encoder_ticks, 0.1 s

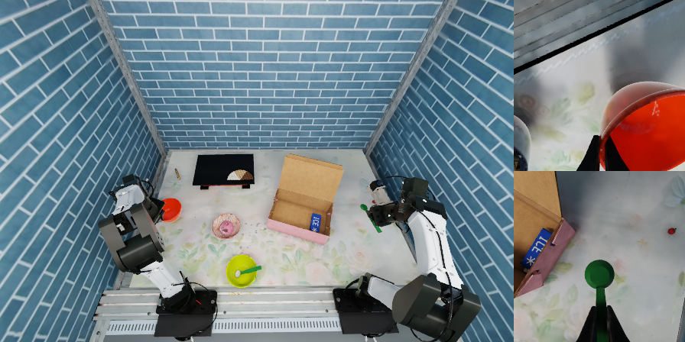R joints -23 64 57 -60 -18 -34, 248 -357 181, 45 12 -88, 25 -97 -1, 11. L joints 32 99 69 -55 6 -38, 286 458 82, 13 -5 -99, 93 -35 14, 6. Camera -135 77 889, 64 -2 -77, -1 -100 1
1782,2779,2701,1363,1848,1656,11,2412,3169,2831,1421,2119,1614,6

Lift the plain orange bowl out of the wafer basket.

1782,2779,2701,1363,1848,1656,0,2411,3179,2791,1466,2102,1609,0
